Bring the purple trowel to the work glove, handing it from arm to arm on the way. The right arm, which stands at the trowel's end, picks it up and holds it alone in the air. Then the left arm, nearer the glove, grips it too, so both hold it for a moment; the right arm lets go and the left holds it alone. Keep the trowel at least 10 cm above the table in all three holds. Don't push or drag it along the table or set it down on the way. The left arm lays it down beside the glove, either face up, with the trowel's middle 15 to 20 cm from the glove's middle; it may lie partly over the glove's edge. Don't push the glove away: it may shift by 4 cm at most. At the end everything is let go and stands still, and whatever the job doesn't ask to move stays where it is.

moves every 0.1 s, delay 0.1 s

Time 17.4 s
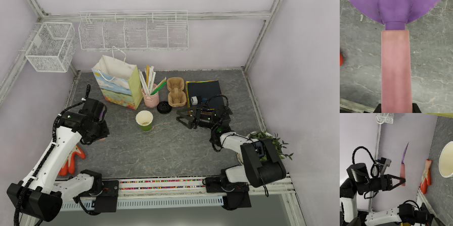C558 R506682359402497521500599513069 L421694341494596528594496534026

L492506485492498504490
L494505488494499503490
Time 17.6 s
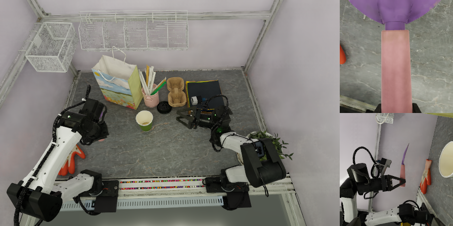C558 R506682359402497521500599513069 L421695339492597525594499535026

L496504492496499502490
L497502495
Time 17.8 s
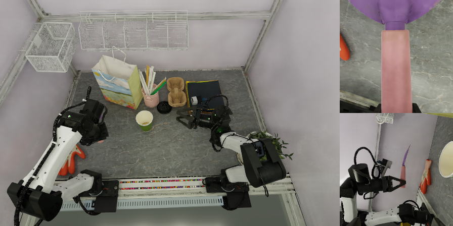C558 R506682359402497521500599513069 L420695338490597522594501535026

L499502497
L499502499
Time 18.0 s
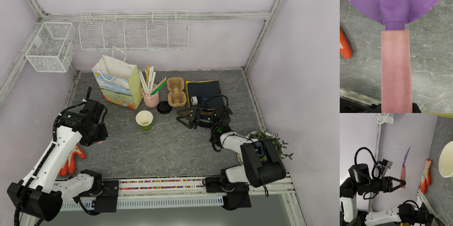C558 R506682359402497521500599514069 L419695337490597521594502535026

hold
hold
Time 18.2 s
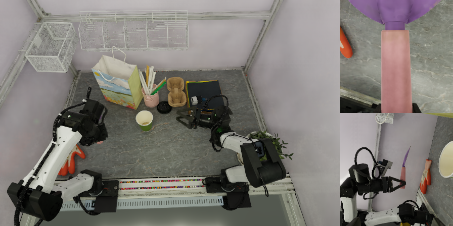C558 R506682359402497521500599514069 L419695337490597521594502535026

hold
hold
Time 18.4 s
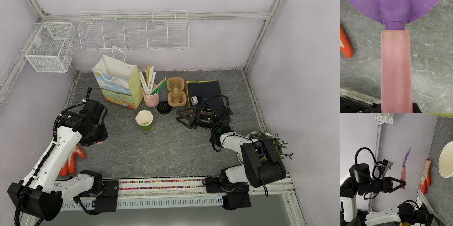C558 R506682359402497521500599514069 L419696337490597521594503535026

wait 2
L501510499
L501521498
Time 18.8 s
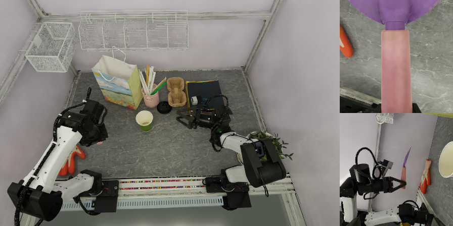C558 R506682359402497521500599514069 L419696337490597521593502535026

L501539496500499499490
L502550498
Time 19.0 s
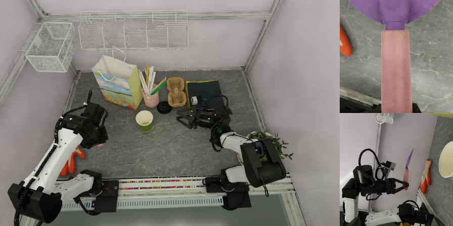C558 R506682359402497521500599514069 L418703334489598519593504535026

L503557501503498499490
L504557505505498498490
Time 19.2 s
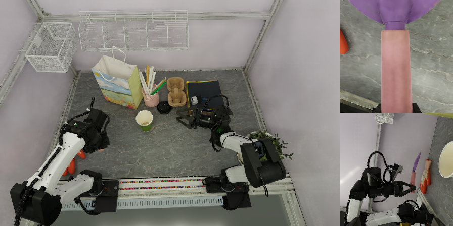C558 R506682359402497521500599514069 L418713331488598515593506536026

L505551510507498498490
L506545513508499498490
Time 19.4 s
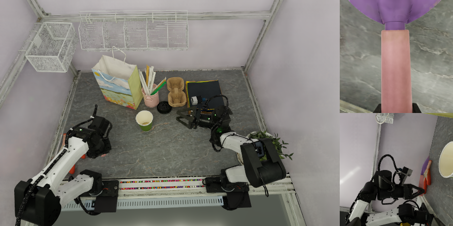C558 R506682359402497521500599514069 L417723330488598514592506538026

L507535516508500498490
L507529516507500498490
